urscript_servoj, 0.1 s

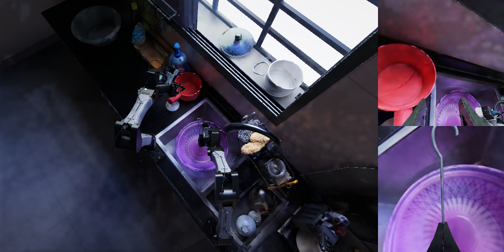R joints 53 135 86 -2 -21 -1, 286 175 -18, 6 69 -72, 89 -37 -28, 3. L joints 38 70 49 -20 46 1, 332 416 215, 86 -24 -45, -1 -89 46, 41. Camera 18 -33 1101, 21 26 -94, 77 -64 0
servoj([0.9287, 2.3646, 1.5079, -0.0297, -0.3692, -0.0094]) # right
rq_move(247) # right
servoj([0.6653, 1.2273, 0.8629, -0.3409, 0.8007, 0.0102]) # left
rq_move(141) # left

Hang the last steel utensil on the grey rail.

servoj([0.9411, 2.2872, 1.4510, 0.0601, -0.3833, 0.0960]) # right
rq_move(254) # right
servoj([0.5894, 1.1132, 0.7952, -0.3697, 0.7436, -0.0568]) # left
rq_move(140) # left
